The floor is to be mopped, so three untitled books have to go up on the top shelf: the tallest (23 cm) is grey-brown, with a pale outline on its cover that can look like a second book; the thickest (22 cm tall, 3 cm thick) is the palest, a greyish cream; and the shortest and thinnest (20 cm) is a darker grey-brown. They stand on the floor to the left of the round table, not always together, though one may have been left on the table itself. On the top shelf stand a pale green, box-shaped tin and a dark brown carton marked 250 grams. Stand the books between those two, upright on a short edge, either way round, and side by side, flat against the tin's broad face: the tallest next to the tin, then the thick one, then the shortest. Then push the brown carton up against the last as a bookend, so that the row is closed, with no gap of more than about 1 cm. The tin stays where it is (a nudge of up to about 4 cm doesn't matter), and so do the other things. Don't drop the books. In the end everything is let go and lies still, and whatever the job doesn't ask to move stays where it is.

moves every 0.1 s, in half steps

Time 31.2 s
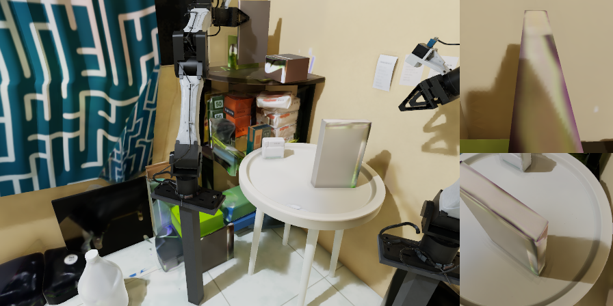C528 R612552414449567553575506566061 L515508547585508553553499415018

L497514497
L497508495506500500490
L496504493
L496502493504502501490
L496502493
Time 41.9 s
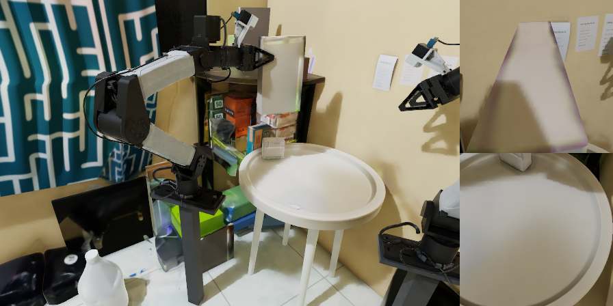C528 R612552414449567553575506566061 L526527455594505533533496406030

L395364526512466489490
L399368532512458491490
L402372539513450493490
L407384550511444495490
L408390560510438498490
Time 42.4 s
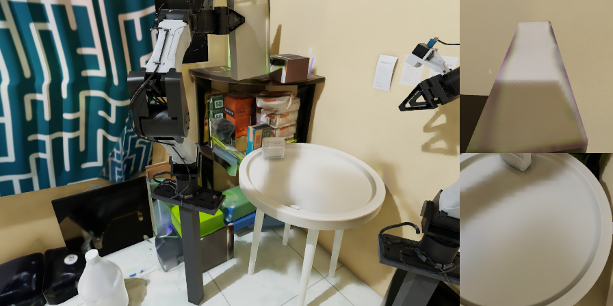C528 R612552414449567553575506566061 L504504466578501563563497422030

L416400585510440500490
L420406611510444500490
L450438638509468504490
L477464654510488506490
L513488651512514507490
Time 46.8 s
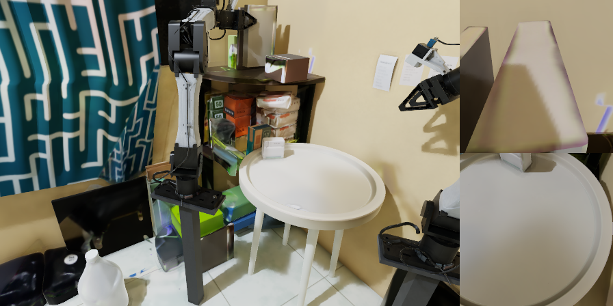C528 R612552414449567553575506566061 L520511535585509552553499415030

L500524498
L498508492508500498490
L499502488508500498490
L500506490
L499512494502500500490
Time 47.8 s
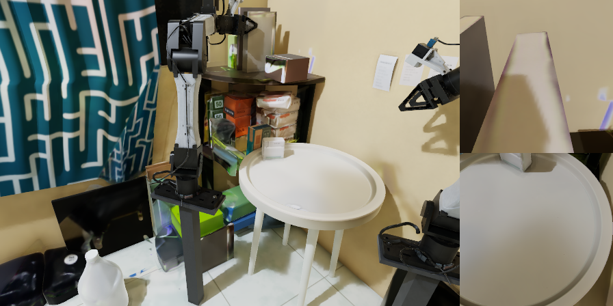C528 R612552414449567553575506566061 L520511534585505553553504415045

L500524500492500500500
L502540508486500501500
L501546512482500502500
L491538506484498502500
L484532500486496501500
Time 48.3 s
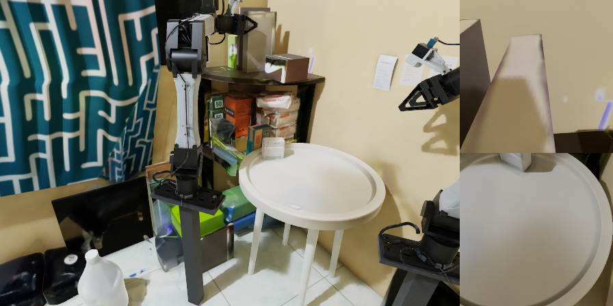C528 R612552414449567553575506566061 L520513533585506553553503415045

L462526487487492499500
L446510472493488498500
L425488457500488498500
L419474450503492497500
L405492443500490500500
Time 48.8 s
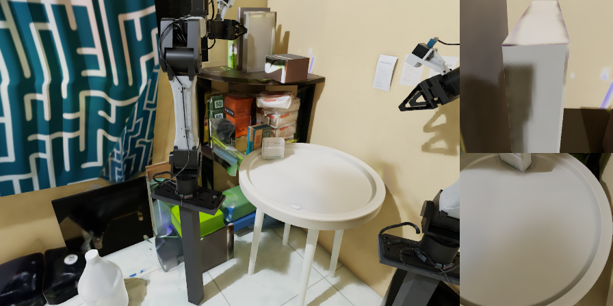C528 R612552414449567553575506566061 L508517528580509559559499419045

L396524437495488503500
L392570438484478510500
L396600439477470516500
L400622445472464519500
L395634450468458522500
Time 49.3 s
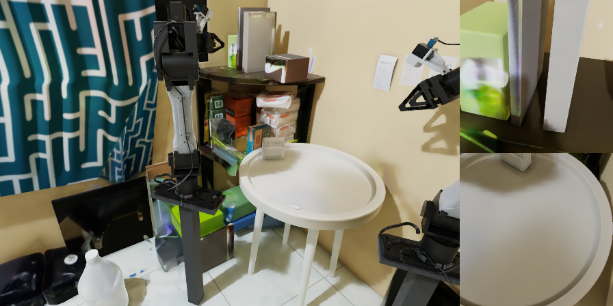C528 R612552414449567553575506566061 L486531516567521572574495433045

L391640453467454525500
L391642453467452525500
L397646450465454525500
L400648447463456524500
L408650445460460522500
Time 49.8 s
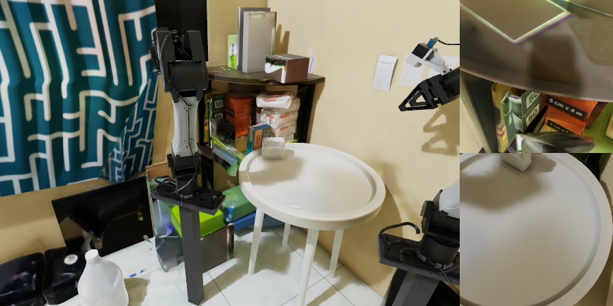C528 R612552414449567553575506566061 L467559505539545580591495458045

L416654443458462521500
L427658438455466519500
L432658435453468520500
L440658433451470518500
L446658433449472517500
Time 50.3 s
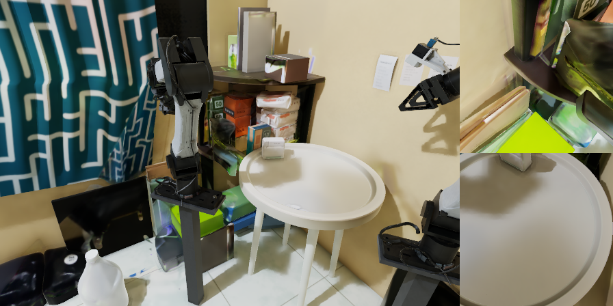C528 R612552414449567553575506566061 L455590493517570569598496480045

L452662432446474514500
L454668431445476512500
L458666430448478513500
L461660434450480515500
L471656435454486516500
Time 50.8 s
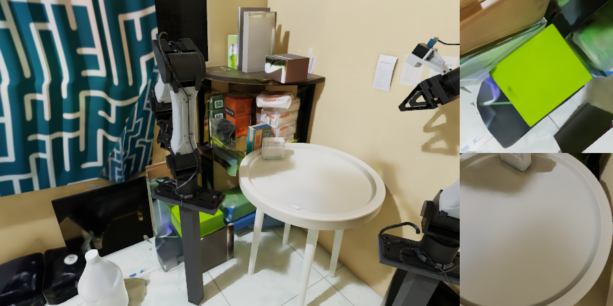C528 R612552414449567553575506566061 L450623478506592539600496493045

L480654437459492516500
L496650435467502515500
L510646440471512516500
L524634447479522516500
L533624457487530514500
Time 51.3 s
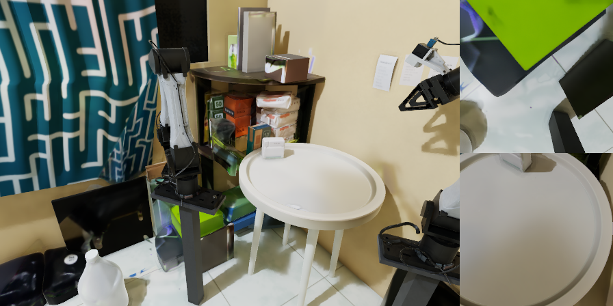C528 R612552414449567553575506566061 L454654462503599512599499488045

L537608466495534512500
L539600474499536511500
L549594482504542507500
L556592484505544505500
L570586493510552500500
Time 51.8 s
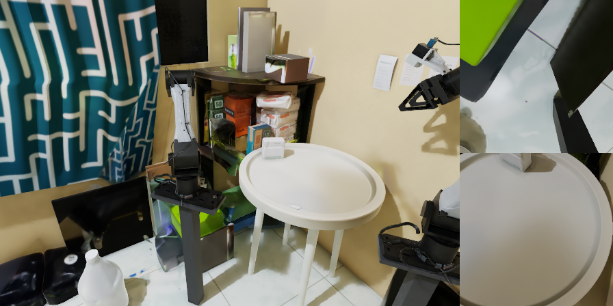C528 R612552414449567553575506566061 L466675453503600505592499460045

L582582498516558496500
L589566511520562491500
L594552514523562484500
L585534518520552483500
L575528512516544484500
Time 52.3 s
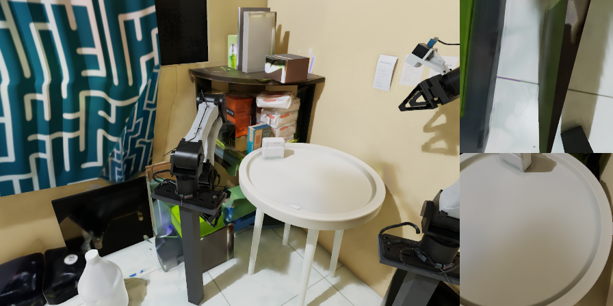C528 R612552414449567553575506566061 L483686454511598514567503426045

L554520501509530485500
L535516493503522489500
L517512485498512492500
L508510482495506495500
L502510477491504498500
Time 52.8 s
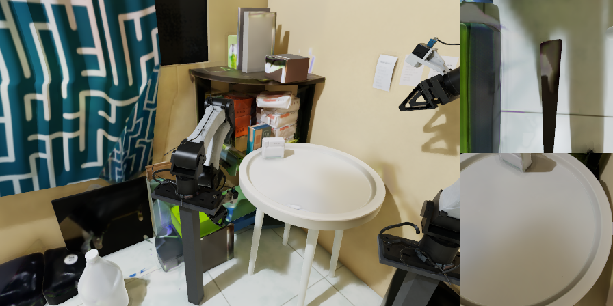C528 R612552414449567553575506566061 L489687457517597520559506419045

L502510475491502498500
L502510475489502499500
L500510475489502499500
L500510475489502499500
L499508478492502500500
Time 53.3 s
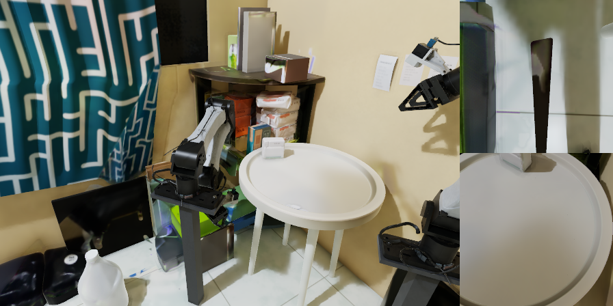C528 R612552414449567553575506566061 L490688455518597517558504419045

L498504484494500500500
L498502492
hold
hold
hold
L501510504
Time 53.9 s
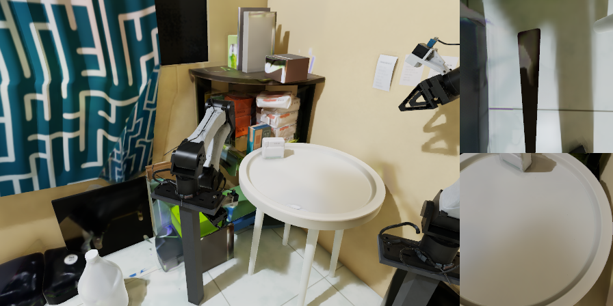C528 R612552414449567553575506566061 L490689454518597515558502418045

L504520507
L507542513
L508558515
L506566509
L503564503
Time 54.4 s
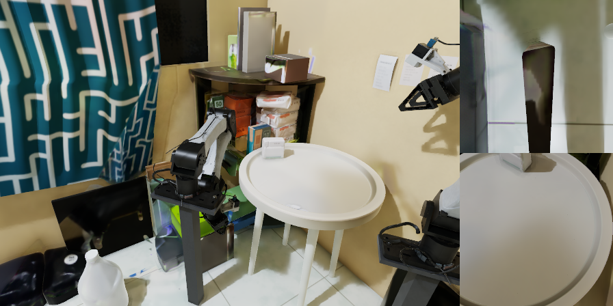C528 R612552414449567553575506566061 L491699456519597515557502418045

L500550500
L500538502
L501520504
L501510504
hold
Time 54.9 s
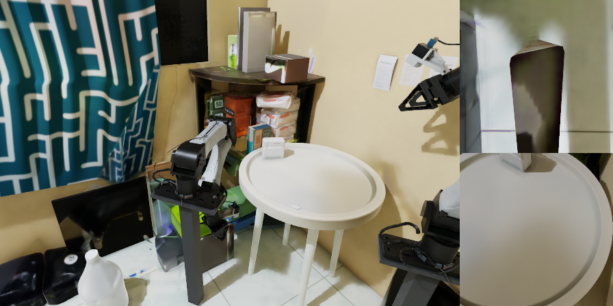C528 R612552414449567553575506566061 L491705456518597515557502418045

hold
hold
hold
hold
hold
hold
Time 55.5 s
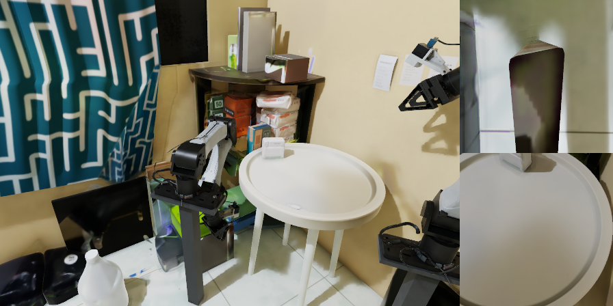C528 R612552414449567553575506566061 L491705456518597515558501418045

hold
L499498504
hold
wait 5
L500500502500498502460
L500498502500498502460
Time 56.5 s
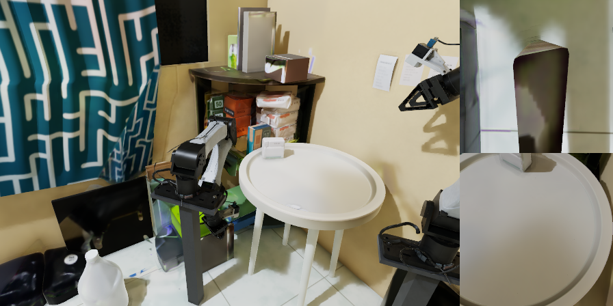C528 R612552414449567553575506566061 L491705456518597515558502419018

L500498502500498500475
L500498502500500500491
L499498502500500500491
L500498502500500500491
L498488500
L496478499
L488450493
L483424490500500500491
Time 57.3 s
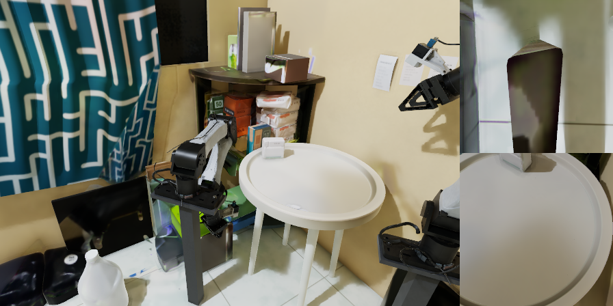C528 R612552414449567553575506566061 L489702454516598513559501419010

L470394479496498507491
L460378471493498512491
L451374463490498517491
L445382454486496520491
L448400457488494517491
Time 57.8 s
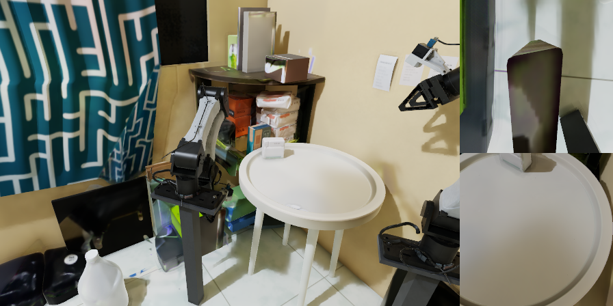C528 R612552414449567553575506566061 L482677450508599511563504422010

L453412462487490514491
L460424473488488509491
L464430480489486507491
L470434487490484502491
L473438484490482500491
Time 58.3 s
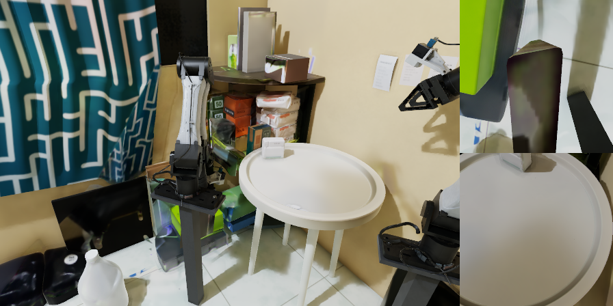C528 R612552414449567553575506566061 L475660452503599515572508431010

L476438487491480498491
L480438493493478496491
L482432500494472493491
L484426510495468489491
L484412525499464486491
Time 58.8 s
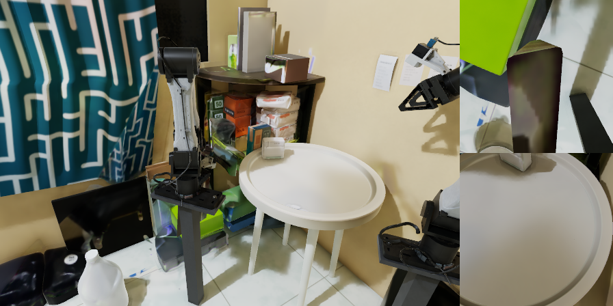C528 R612552414449567553575506566061 L469646455501598519583510445010

L486402534502460483491
L490386533504462483491
L495374530503462481491
L505360519503468481491
L512350514505472480491
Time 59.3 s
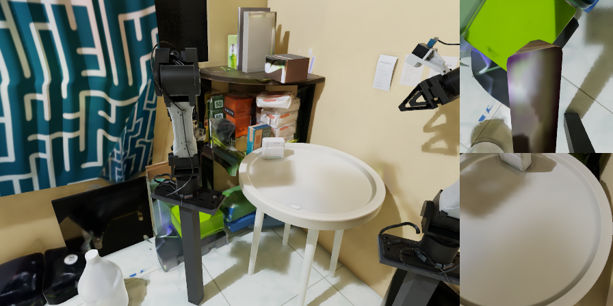C528 R612552414449567553575506566061 L465623464501596528594509466010

L522342499504482483491
L532336486504490483491
L543334467500504485491
L554336453501514487491
L570342443500524490491
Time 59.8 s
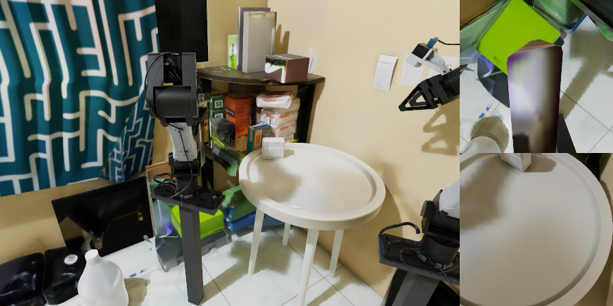C528 R612552414449567553575506566061 L470591463505595532595506468010

L582350440498528490491
L588370447496528493491
L586388458497522495491
L586414472497516497491
L587426486500510498491
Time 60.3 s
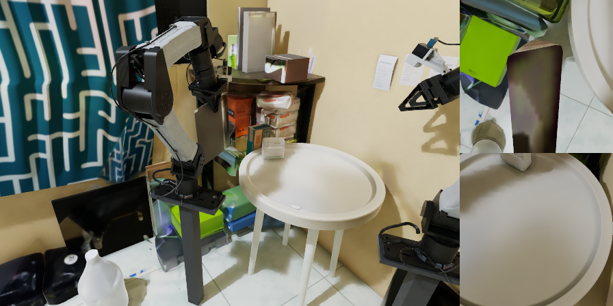C528 R612552414449567553575506566061 L489569454515595527583503445010

L606438504501508498491
L622444517505508497491
L642454531509508494491
L652460538510508491491
L662466548512508491491
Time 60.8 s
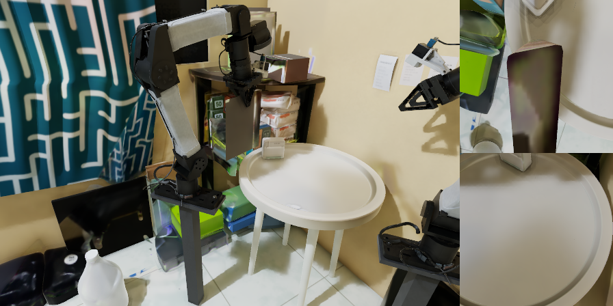C528 R612552414449567553575506566061 L515565454514597519574503433010

L670466552514510488491
L674466551513514486491
L671464548513516484491
L657464543511516487491
L643466536509516487491
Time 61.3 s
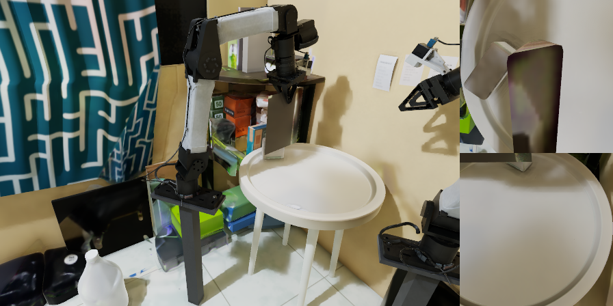C528 R612552414449567553575506566061 L549564462517597518566502424010

L624482533506514492491
L608500529503514497491
L585524526500512500491
L568540524499510502491
L543532516499508502491
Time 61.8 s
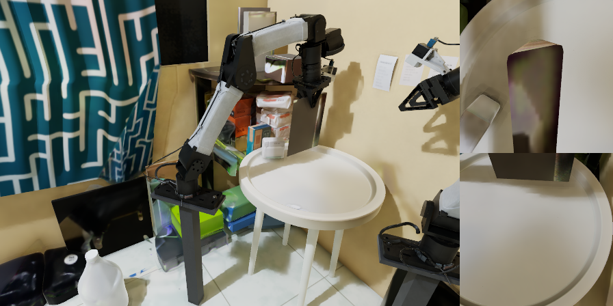C528 R612552414449567553575506566061 L568571468516597516561503421010

L532514513501506498491
L520492507504506493491
L516478504506504490491
L514476505505504488491
L514474505505504488491
L516476504505504488491
L514474505505504488491
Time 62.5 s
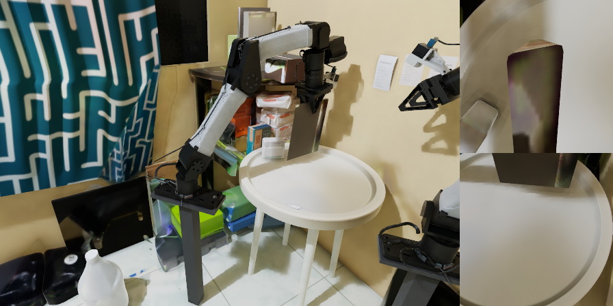C528 R612552414449567553575506566061 L570575469514598515561504420010

L514476505506504490491
L511476503504504491491
L507478502504502493491
L504486501
L500492500
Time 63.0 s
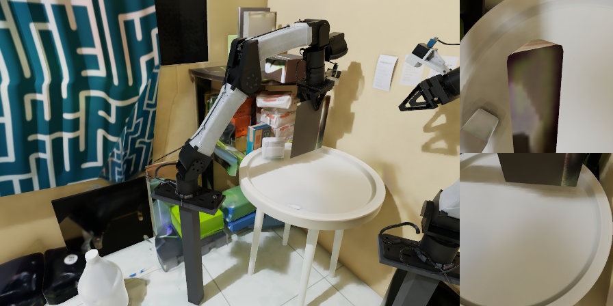C528 R612552414449567553575506566061 L571573470517597517559503420010

L498492499
L498492499
L500492498
L498494499
L498494499
L498496499
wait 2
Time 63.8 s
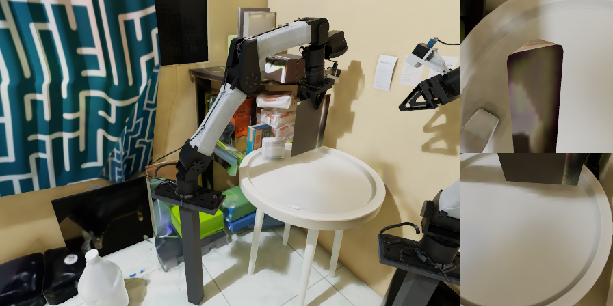C528 R612552414449567553575506566061 L571572470518597517559503420010

hold
hold
hold
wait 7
L505502503500500498491
L509504504501500496491
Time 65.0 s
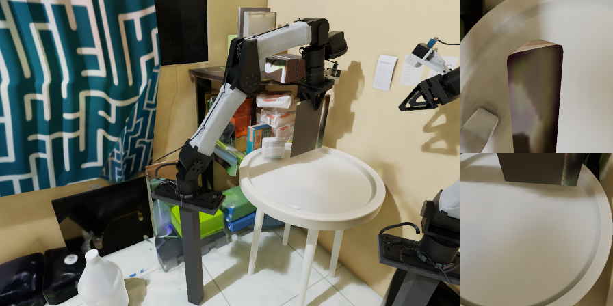C528 R612552414449567553575506566061 L571572469518597517559503420010

L512516505
L510524506
L507530504
L507528504
L507524504
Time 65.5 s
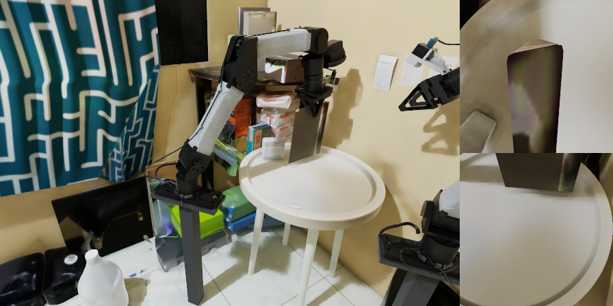C528 R612552414449567553575506566061 L571579469516597516559503419010

L509518504502500493491
L507514504501500496491
L505514503
L505508503
L502504501
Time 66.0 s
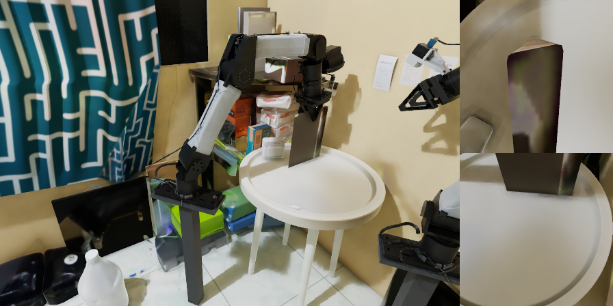C528 R612552414449567553575506566061 L571582469517597517559503419010

L502498501500500498514
L502500501500500500513
L502500501500500500511
L498508500
L498516500497500505500
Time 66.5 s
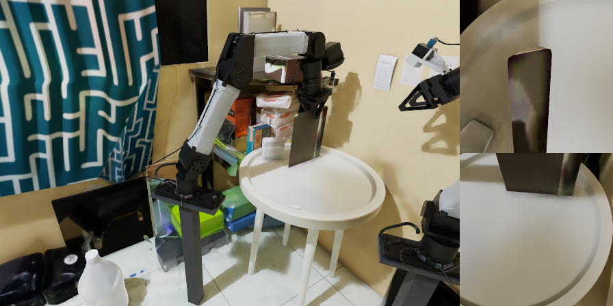C528 R612552414449567553575506566061 L571580469520596518559503420022

L498516499497500505500
L496516499
L495516497499500502500
L488512493
L482510486500498500500
L472496478504498493500
L469478475509498485500
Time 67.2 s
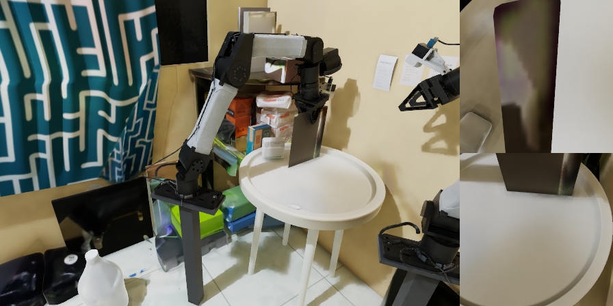C528 R612552414449567553575506566061 L567583467518597517559503419022

L476466479518498473500
L488464486524498463500
L495474495531498457500
L503478503535496452500
L508476508538494447500
